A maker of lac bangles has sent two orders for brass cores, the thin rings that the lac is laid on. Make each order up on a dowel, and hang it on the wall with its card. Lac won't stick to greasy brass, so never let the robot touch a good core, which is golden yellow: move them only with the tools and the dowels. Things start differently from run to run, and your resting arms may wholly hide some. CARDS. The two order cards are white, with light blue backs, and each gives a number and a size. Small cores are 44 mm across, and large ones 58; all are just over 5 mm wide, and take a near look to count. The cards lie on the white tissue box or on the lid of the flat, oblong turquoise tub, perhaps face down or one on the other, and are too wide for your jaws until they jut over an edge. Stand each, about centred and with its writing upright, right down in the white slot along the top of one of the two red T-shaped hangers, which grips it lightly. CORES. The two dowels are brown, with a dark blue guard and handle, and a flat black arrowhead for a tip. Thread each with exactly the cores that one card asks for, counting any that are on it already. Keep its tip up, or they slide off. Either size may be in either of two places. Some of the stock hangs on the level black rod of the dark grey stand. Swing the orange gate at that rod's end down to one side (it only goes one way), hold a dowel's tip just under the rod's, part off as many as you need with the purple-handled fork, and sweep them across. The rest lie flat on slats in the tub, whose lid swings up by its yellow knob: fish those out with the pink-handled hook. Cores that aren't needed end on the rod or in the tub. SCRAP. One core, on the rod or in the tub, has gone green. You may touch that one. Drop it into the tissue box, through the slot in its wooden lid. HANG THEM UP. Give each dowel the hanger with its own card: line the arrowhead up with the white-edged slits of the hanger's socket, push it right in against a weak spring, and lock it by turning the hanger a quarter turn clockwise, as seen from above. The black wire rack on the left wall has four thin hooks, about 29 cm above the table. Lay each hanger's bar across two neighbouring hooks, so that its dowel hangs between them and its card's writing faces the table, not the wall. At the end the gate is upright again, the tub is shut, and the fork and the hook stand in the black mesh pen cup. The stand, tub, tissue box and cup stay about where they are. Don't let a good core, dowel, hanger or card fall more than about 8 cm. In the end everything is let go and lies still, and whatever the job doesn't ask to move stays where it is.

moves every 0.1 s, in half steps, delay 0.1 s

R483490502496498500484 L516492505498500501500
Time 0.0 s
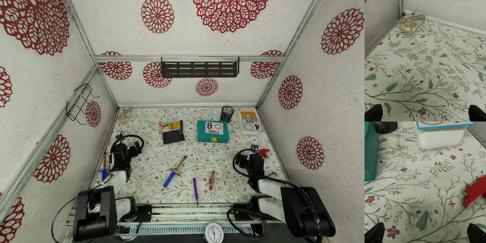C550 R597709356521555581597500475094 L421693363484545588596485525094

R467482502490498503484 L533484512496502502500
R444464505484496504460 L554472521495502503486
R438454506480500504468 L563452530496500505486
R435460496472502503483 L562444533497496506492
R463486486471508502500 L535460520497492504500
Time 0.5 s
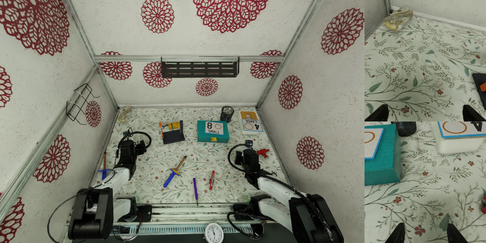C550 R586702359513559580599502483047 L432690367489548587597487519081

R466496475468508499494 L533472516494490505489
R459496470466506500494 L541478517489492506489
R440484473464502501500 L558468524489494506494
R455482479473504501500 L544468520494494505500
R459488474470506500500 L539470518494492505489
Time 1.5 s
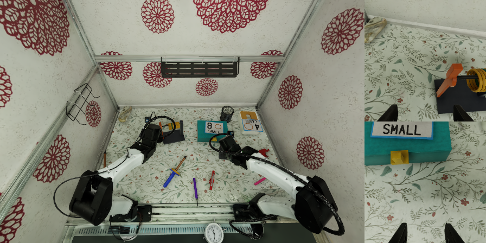C550 R560694355506582556599501488041 L458677376490553584598493516057

R436494457462496502500 L558468524490494507494
R451492467471500502500 L547472516492496506500
R451496458470500502500 L528480510494494505495
R448502448465498503500 L517488507492494506495
R438500447461496503500 L521486509495494507500
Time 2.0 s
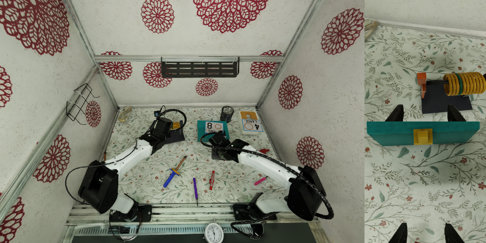C550 R548693350502591542600501492041 L468672380490557582599496515046

R433502442459496504500 L515486508497494506500
R435506437459496504500 L505492502498494505500
R440508434459496504500 L494496501500494504500
R440512430458496502500 L492496502500494504500
R441514427458496502500 L495494503
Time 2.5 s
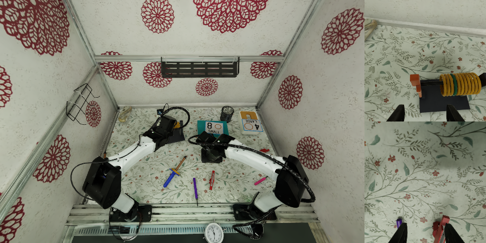C550 R533693341497598521600504497041 L471671381489559580599498516045

R441516427458494502500 L495494503
R449522425461494503500 L497494504
R458522429464496501500 L499494503
R465520435469498501500 L501496502
R469516446473498501500
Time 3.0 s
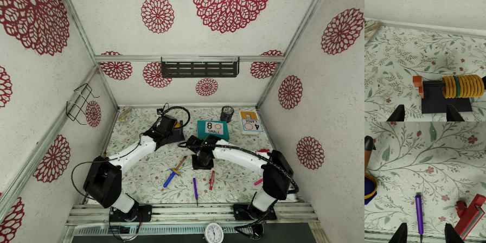C550 R521698329493600500600507502041 L470671381486558580598499518045

R477512456478500500500
R482510462479500500500
R487508466483500498500
R490508472486500499500
R490508473487498498500
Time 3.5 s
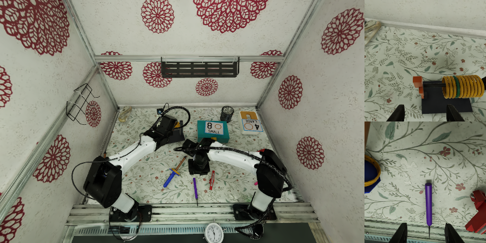C550 R517700323491599490600509502041 L470671381486558580598500518045

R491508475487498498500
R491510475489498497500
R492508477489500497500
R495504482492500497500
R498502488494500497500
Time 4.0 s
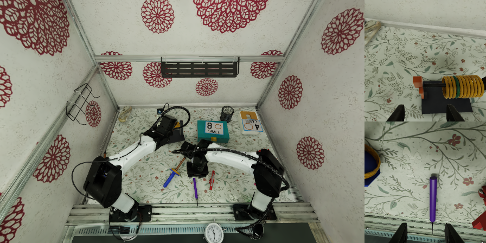C550 R515702320491598485599510503041 L470671381486558580598500518045

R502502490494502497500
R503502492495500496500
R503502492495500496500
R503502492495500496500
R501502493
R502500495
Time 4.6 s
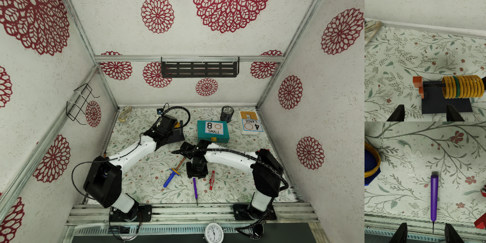C550 R515702319491598484599510503041 L470671381486558580598500518045

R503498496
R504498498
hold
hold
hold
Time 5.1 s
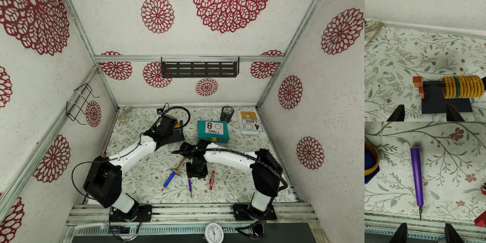C550 R515702319492598483600509503041 L470671381486558580598499518045

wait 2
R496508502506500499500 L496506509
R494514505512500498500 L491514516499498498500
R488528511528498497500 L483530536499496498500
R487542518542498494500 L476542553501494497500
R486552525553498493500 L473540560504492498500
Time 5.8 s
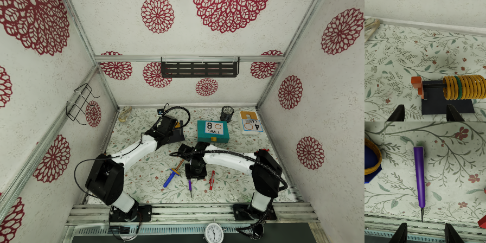C550 R513705318493599490600507506041 L469675384484560579598500520045

R482550534560500493500 L477532555505494497500
R479550542559502496495 L488510538507498496500
R481548546555502498495 L495494525509500495500
R488538542542504498500 L498486517507502496500
R493532538532504501500 L499488512507502496500
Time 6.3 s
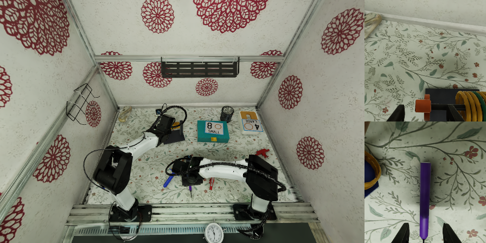C550 R510713319498599514599500510037 L466681390481560578597500523045

R495526534524504503500 L498490510
R501528527517504502500 L496492509
R501528520513502500500 L496496505
R500526518512502501500 L496498502
R502524517511502499500
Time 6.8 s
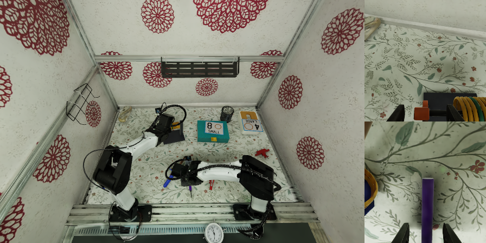C550 R509718322498597523600500509037 L466680392482558580597498523045

R506524515511502499500
R505524513509502500500
R507520512509502500500 L498502496
R507514512509500500500 L498502496
R507508512508500498500 L498502496
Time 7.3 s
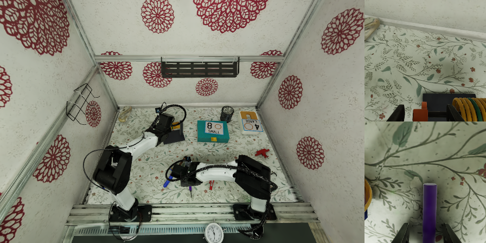C550 R509722323497597524600501509037 L466679392483558580597498522045

R508506511508500498500 L498502496
R508506511508500498500 L498502496
R508506511508500498500 L498502496
R509506509505500497500
R509506504
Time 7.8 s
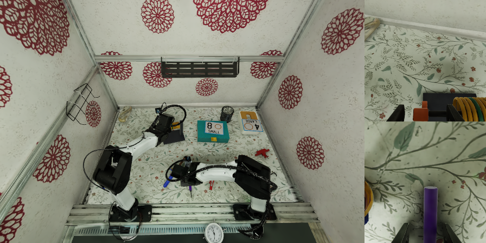C550 R508722324497597526600501509037 L466680392483558580597498522045

R508506503
R508506498
R507506496
R507506496
R507506496
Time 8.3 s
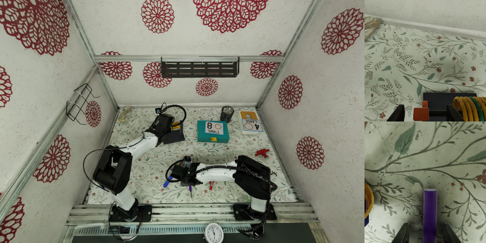C550 R508722324497596528600501509037 L466680392483558580597498522045

R507506496
R507506496
R507506496
R507506496
R507506496
R510508497499500498490 L494500501499498503482
R512508498499500498490 L490500503497496504482
R512508496497500499494 L490500503499496503490
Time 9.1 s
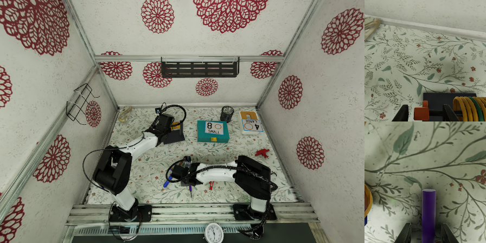C550 R509722324497596529600500509030 L466680391483558580597498522032

R508508494 L491498505
R508510494 L494496505501496502483
R508510494494500497500 L496496505501498502484
R508510494494500497500 L496496505501498502492
R508508494494500497500 L498496505
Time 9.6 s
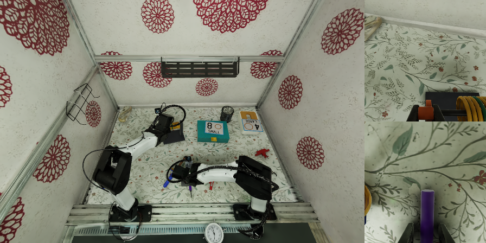C550 R509722325496596529600501509027 L465680391482559579597499523014

R508508494494500497500 L497496506
R508510494494500497500 L498496505
R508510494494500497500 L498496505
R508508494494500497500 L498496505
R508510494494500497500 L498494505
R508510494494500497500 L498496505
R508510494494500497500 L497496508
R508510494494500497500 L498496513
R508510494494500497500 L496496518500498500500
R508508494494500497500 L493496522
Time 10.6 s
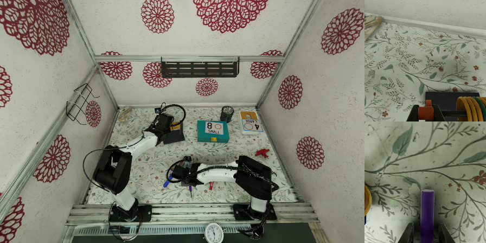C550 R509722325496596529600501509027 L465680392482560578597499523014

R508510494494500497500 L492496524500498500500
R508510494494500497500 L495496521
R508510494494500497500 L496496518
R508508494494500497500 L496496514
R508508494494500497500 L497496511
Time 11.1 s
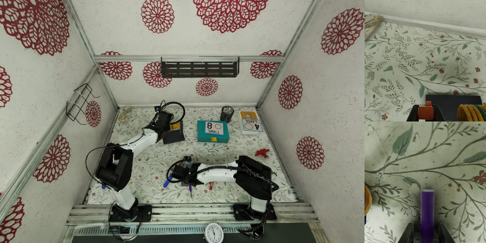C550 R509722325496596529600501509027 L464680394482561577597499524014

R508510494494500497500 L498496510
R508510494494500497500 L498496510
R508510494494500497500 L498496510
R508510494494500497500 L497496508
R508510494494500497500 L497496508
R508508494494500497500 L498496505
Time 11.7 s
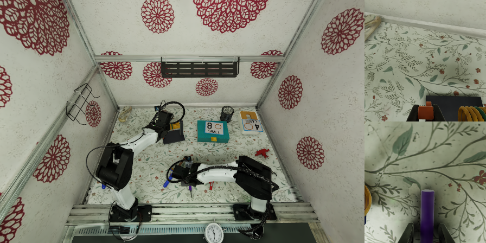C550 R509722325496596529600501509027 L464680395481561577597500524014

R508510494494500497500 L498496505
R508510494494500497500 L499496503
R508510494494500497500 L499496503
R508508494495500498500 L500496500
R508508494495500498500
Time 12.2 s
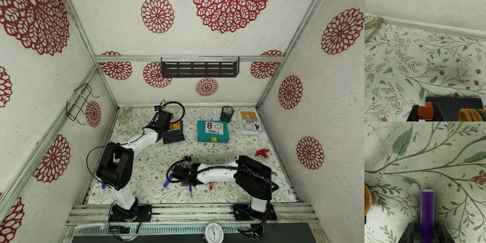C550 R509722325496596529600501509027 L464680395481561577597500524014

R508510494494500497500
R508510494494500497500
R508510494494500497500
R508510494494500497500
R508510494494500497500
R508508494494500497500
R508510494494500497473 L494500523496500497500
R508510494494500497473 L488502547494500497500
R505510493495500498489 L484512572488500495500
R505510493495500498489 L483522579483502493500
R506508495495500498489 L488522563483502493500
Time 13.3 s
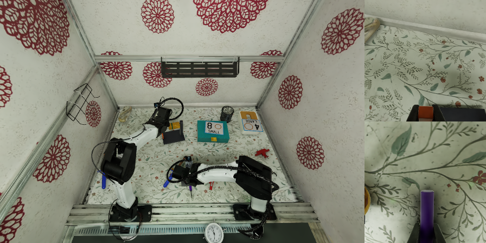C550 R509722325497595530600501509012 L462682403481562576597500525014

R506508495495500498490 L489534556480504492500
R505508493495500498490 L489542556480504492500
R505508493495500498490 L490542550482504491500
R505492493495500498490 L489554549481504490500
R505476493495500498490 L492562545478504489500
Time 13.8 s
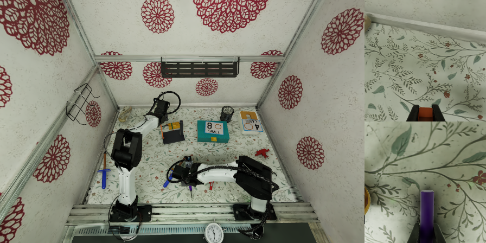C550 R509722325497595530600501509012 L459688416481569570597501525014

R505470493495500498490 L494560539481502490500
R503440494 L496564531481502490500
R502416495 L497560520481502490500
R495400498 L498560517483502489500
R486394503500500509490 L499558512483502489500
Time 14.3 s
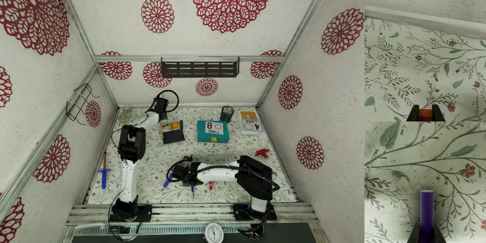C550 R512719323502596527600495509012 L457697424482575564597502525014

R486414503501500511490 L501546506485502490500
R490426503502500508490 L503544501485502490500
R494432501501500506490 L502542499485500490500
R488430504502500508490 L502542499487500489500
R483428507502500512490 L503542496487500489500
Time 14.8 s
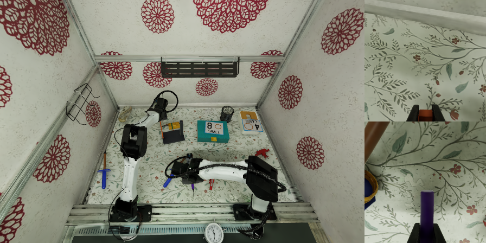C550 R512710323503597526599495509012 L457702427483577561597502524014

R485432506502500512490 L503540496488500490500
R487434505502500512490 L503542496488500490500
R485440506504498512490 L503538496488500490500
R484446504505498513490 L504540495487500489500
R484450504505498513490 L504542495487500489500
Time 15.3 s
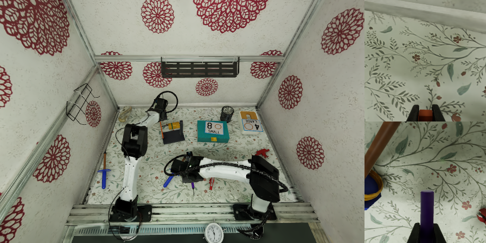C550 R512707323503597525599495508012 L456704428484578560597502524014

R482450505505498513490 L503540494487500489500
R482452505505498513490 L503536494488500490500
R482452505505498513490 L504532491488500490500
R483458507504500512490 L504530491490500489500
R488472504502500508490 L504530491490500489500
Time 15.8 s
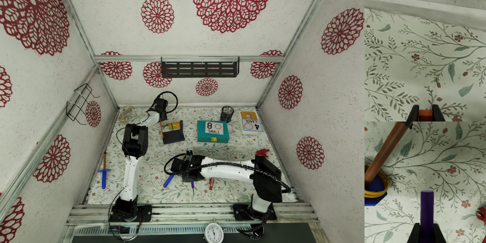C550 R511703324500596527600498509012 L456705428484579559597502524014

R496492502 L504528491490500489500
R504504498 L504528491491500491500
R504506498 L503524489492500493500
R502506499 L505518488493500495500
R503506501 L505516488492500497500
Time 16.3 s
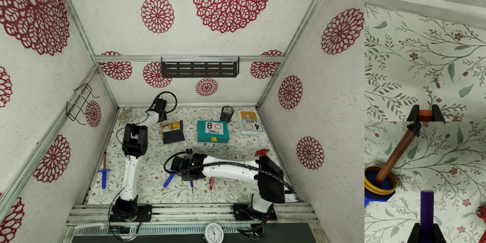C550 R510700324497596527600500509012 L456707428487580559597499524014

R503506501 L503514489493500499500
R503504501 L503514489493500499500
R502504499 L503512489493500499500
R502504499 L503512489
R502504499 L503512489
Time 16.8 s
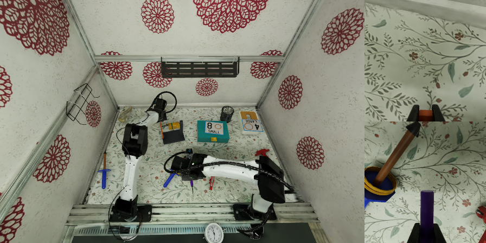C550 R510700324497596527600500509012 L456707429487581558597498524014

R502504499 L502510487
R500504500 L503510489
L503510489
L503510489
L503508489
L503508492
L503508492
L503508492
L500508491
L498506492
L498506492
L500508491
L498506492
L498506492
L498506492
L501506493
L499506494
L498506492
L499506494
L499506494
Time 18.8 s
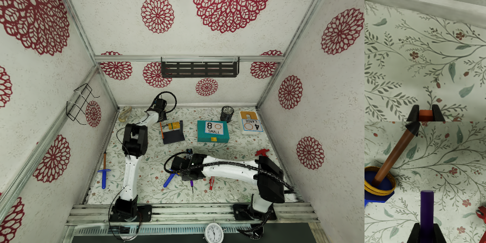C550 R510700324498596527600500509012 L456708428487581558597498525014

L499506494498500501531
L497506495498500501531
L500492509505502502517
L506462542522504500500
L509452552527504499500
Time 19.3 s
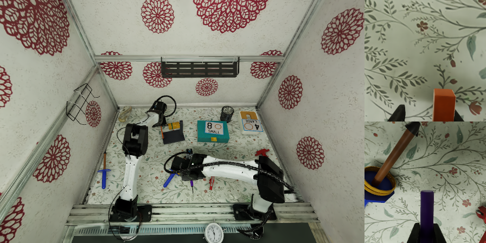C550 R510700324498596527600500509012 L455715421486588546596502527044

L508452550527504499500
L509442543524504499500
L508436532522502500500
L509416513517502498500
L508396498515500499500
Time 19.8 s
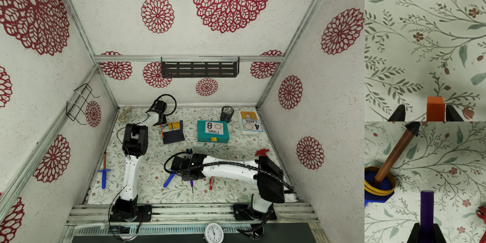C550 R510700324498596527600500509012 L455712423486586550597501525044

L510382493513500500500
L511380492513500500500
L509408495512500498500
L505438497509500500500
L489452483509498500500
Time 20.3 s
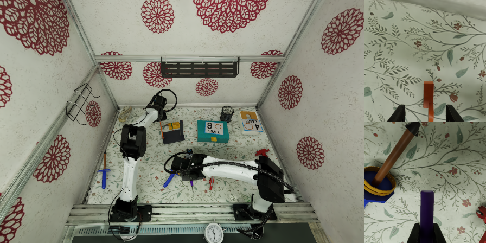C550 R510700324498596527600500509012 L457699422487584552597500524044

L479450468510498502500
L464440449514500501494
L459428447521500500494
L453422450525500500500
L462432475526500498500
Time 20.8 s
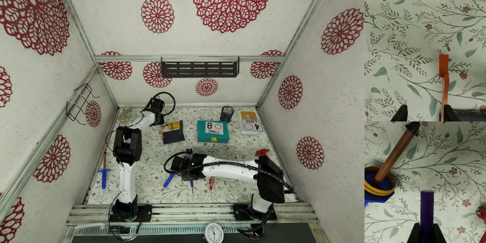C550 R510700324498596527600500509012 L453697410487586550597502523039

L461444473524500499500
L462454466522502500500
L454460447521504500500
L463456465522504500500
L465452469524504499500
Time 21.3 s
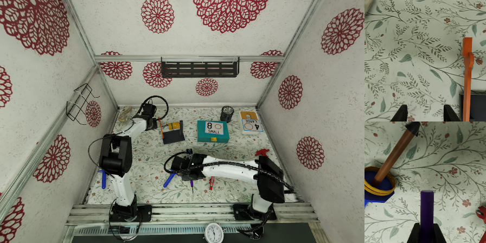C550 R510700324498596527600500509012 L443692396485583554597502524039

L466456466524504499500
L457464448522504500500
L465464464520502499500
L466464466522504500500
L466468461522506500500
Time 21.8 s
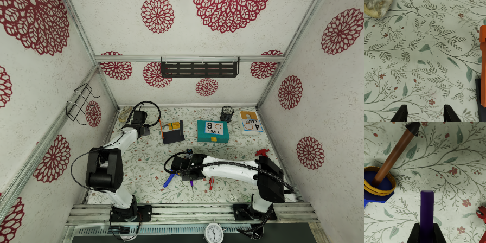C550 R510700324498596527600500509012 L436689386485580559597501524039

L457478444521506500500
L466472461521504500500
L468470465522506500500
L468476460521506500500
L459484443519506501500
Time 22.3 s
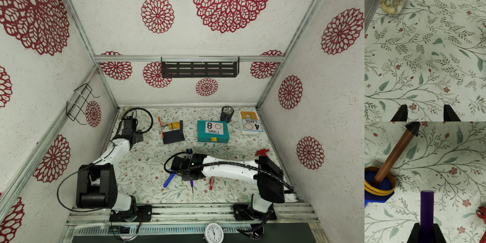C550 R510700324498596527600500509012 L428688375485577563597500523039

L468482460519506501500
L471484463520508503500
L470488459520508503500
L461494444520508503500
L471488461519508501500
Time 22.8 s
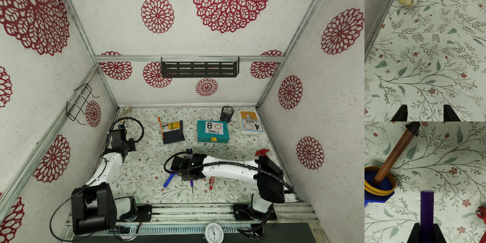C550 R510700324498596527600500509012 L419690361484574565597500524039

L472488465520510503500
L472494460520512503500
L464502444518510504500
L477496460518510504500
L481496465516514505500
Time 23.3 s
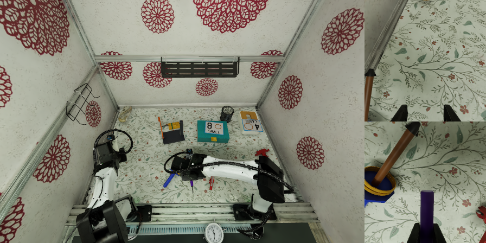C550 R510700324498596527600500509012 L409691348482570570597499526039

L478504458515516503500
L467512443515514503500
L482508457514514504500
L491512462514520504500
L489514458514520506500
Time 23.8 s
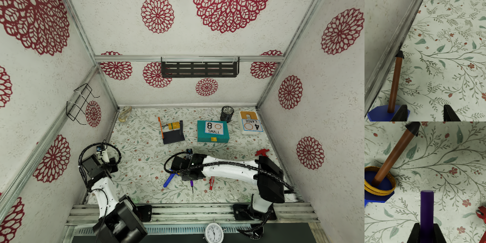C550 R510700324498596527600500509012 L401694338481567572596498527039

L477522444514516506500
L491516462514518504500
L497516468514522506500
L496518471514522506500
L491520466514518506500
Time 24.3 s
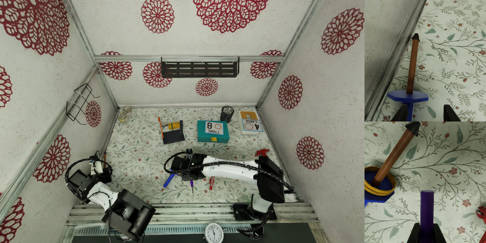C550 R510700324498596527600500509012 L395699326482564574597497525039

L495516473514518506500
L501510484515518508500
L506502495514516509500
L505498497514514509500
L504496498513512507500
